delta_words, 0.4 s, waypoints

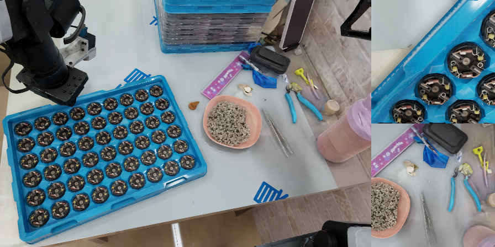R 295 228 289, -10 87 49, 98 1 19, 95. L -192 474 292, 0 100 7, 92 3 -40, 14. Camera 553, 9 88 47, 99 -11 0

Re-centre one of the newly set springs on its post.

R right 0 L right 8 down 22 away 3 tipnear 4 cw 7 close 1
